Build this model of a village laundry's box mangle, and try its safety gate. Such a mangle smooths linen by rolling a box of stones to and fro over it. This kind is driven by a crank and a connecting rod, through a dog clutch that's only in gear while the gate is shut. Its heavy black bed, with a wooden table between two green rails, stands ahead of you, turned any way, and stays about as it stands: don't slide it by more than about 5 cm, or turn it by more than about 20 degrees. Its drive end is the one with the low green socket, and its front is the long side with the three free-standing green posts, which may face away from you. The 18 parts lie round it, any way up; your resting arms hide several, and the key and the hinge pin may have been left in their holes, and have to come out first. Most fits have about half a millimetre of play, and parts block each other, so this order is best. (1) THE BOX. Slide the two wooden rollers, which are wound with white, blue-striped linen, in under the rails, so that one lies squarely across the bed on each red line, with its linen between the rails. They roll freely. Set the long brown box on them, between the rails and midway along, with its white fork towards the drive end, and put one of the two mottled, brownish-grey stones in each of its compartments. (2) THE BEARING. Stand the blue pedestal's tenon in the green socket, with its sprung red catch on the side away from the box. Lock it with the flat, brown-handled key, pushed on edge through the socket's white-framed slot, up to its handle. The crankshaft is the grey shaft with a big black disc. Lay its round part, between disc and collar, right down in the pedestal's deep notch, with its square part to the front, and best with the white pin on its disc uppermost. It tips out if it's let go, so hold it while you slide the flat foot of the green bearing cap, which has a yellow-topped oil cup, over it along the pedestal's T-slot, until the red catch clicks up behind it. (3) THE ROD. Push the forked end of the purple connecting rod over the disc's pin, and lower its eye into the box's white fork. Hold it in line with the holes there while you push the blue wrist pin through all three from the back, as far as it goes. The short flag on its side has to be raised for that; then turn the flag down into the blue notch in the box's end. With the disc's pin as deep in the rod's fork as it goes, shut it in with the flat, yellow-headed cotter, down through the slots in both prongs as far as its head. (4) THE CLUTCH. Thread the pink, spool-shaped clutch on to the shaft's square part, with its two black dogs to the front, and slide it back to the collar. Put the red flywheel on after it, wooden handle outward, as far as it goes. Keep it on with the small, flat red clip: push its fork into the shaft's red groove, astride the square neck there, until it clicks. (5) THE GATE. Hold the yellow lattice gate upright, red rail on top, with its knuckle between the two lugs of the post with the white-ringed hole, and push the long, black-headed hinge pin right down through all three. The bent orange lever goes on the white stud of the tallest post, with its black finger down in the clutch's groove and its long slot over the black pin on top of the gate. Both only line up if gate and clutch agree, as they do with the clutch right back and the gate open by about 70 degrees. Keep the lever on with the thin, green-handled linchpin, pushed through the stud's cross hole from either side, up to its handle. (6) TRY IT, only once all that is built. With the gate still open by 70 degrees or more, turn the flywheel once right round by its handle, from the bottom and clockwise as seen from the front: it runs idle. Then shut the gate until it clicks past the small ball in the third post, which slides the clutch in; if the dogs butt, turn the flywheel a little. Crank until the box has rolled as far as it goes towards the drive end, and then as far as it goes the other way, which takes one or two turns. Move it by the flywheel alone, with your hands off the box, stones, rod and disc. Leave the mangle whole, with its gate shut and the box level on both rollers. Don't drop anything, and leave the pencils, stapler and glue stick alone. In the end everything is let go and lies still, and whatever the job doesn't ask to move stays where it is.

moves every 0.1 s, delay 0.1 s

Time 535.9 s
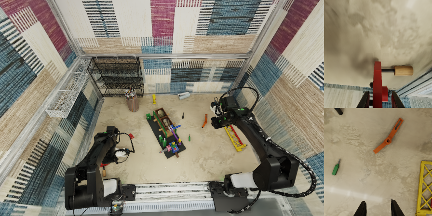C551 R581677363494593537596496527031 L417705316464592486534499406028

L498503504
L498501505
L498500506
L498500506
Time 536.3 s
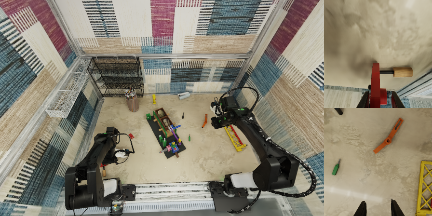C551 R581677363494593537596496527031 L417706315464592486533498406028

L498500506
L499500505
L499500503
hold
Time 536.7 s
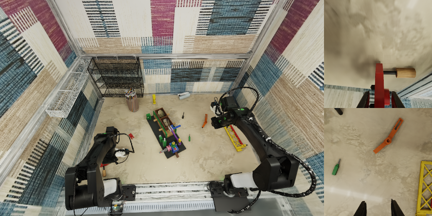C551 R581677363494593537596496527031 L416706316464592488533500406028

hold
hold
hold
L500499500500500500472
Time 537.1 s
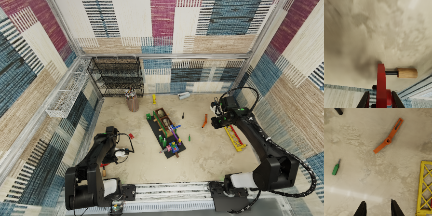C551 R581677363494593537596496527031 L416706317464592488533501406028

L500499500500500500472
L500499500500500500490
L500499500500500500491
L500499500500500500491
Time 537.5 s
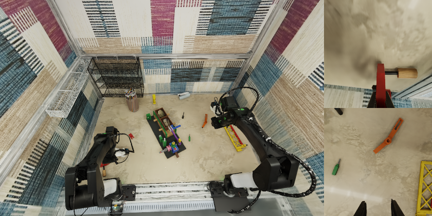C551 R581677363494593537596496527031 L416706316464592488533501406010

L500499500500500500491
L501493496498500500491
L501486493497500500491
L501480494497500500491
L500476497
L500476502500500500491
L500477503501500500491
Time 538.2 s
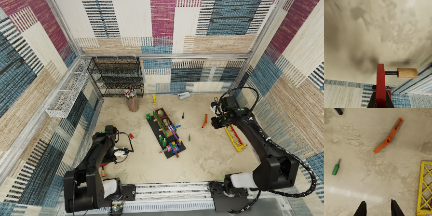C551 R581677363494593537596496527031 L416701316464592487533500406010

L500483502
L500489501
L500494499
L500496500
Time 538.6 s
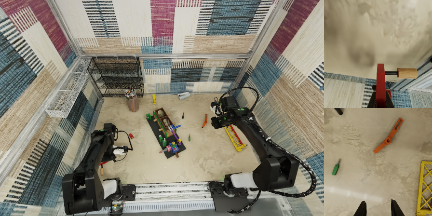C551 R581677363494593537596496527031 L416697316464592488533501406010

L500496501
L500496501
L500496501
L500498501
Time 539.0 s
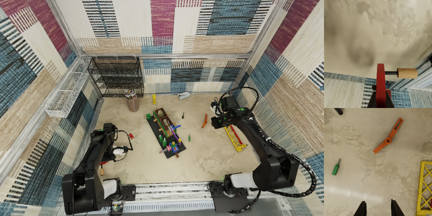C551 R581677363494593537596496527031 L416696316464592488533501406010

hold
hold
hold
L511499510500508500491
L521497519500516500491
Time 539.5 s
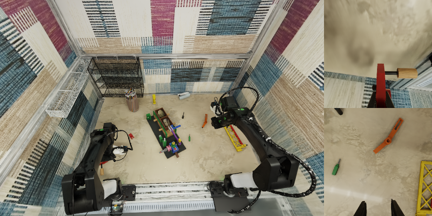C551 R581677363494593537596496527031 L416696317464592488533501406010

L531497526500523500491
L534497526500524500491
L536498523500524501491
L537498522501524501491
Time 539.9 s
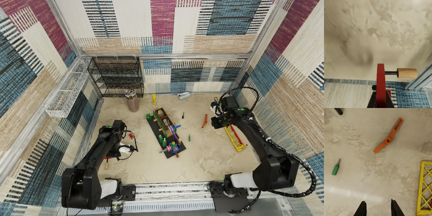C551 R581677363494593537596496527031 L427694325462593498507500400010

L540499519501524500491
L541499518502523500491
L528500514502516500491
L530501513503516500491
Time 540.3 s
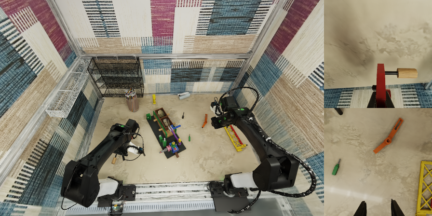C551 R581677363494593537596496527031 L440694329463593507481500402010

L534501512503517500491
L531502511503515500491
L535503510503516499491
L536505508503517499491
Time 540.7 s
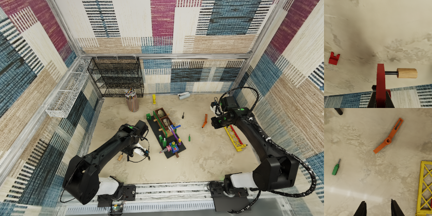C551 R581677363494593537596496527031 L448694331465593514466501406010

L534505507503515499491
L537506505503516499491
L540507503503517499491
L536507503503515499491
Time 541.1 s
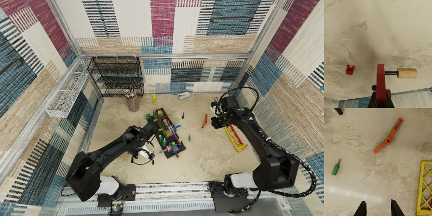C551 R581677363494593537596496527031 L459695331468593520449501414010

L538508500503516498491
L540509497503517498491
L537508497503516498491
L539510493503517498491
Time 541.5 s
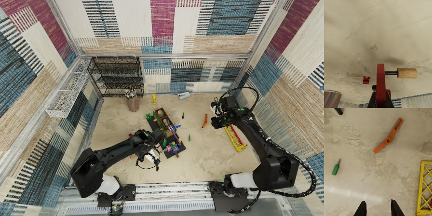C551 R581677363494593537596496527031 L470698329474593526434502425010

L539511491503517498491
L536510491503515499491
L534511490502514499491
L530509492502512499491
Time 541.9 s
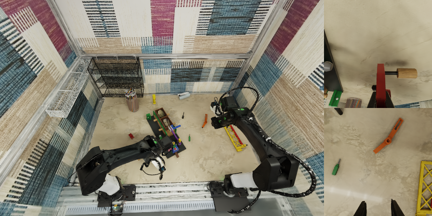C551 R581677363494593537596496527031 L480700325479593531422503437010

L528507493503511498491
L526506493503510498491
L522505495503508498491
L519505497502506499491
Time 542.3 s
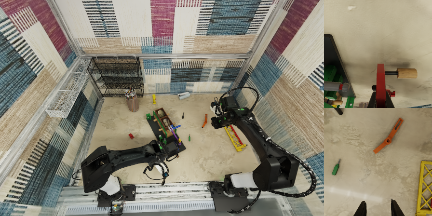C551 R581677363494593537596496527031 L487702322482593533416503446010

L516504498502505499491
L515503498502505499491
L514503497502505499491
L514504497502505499491
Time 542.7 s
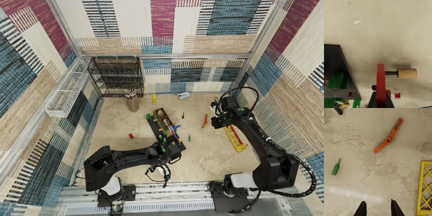C551 R581677363494593537596496527031 L490703320484593534413503450010

L514504497502504500491
L511504499501503499491
L509502501
L506502501
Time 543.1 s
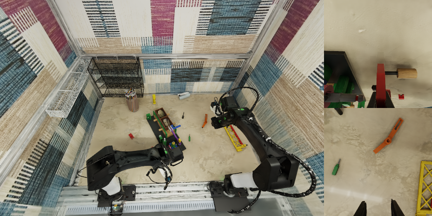C551 R581677363494593537596496527031 L492703319484593534412503453010

L506502501
L505502501
L505502501
L505502501
L503502500
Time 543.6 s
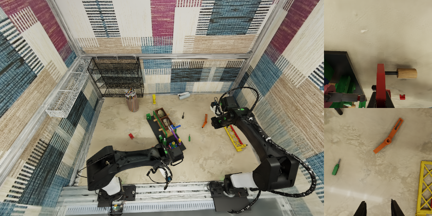C551 R581677363494593537596496527031 L493703320486593535412504453010

L502502500
hold
hold
hold
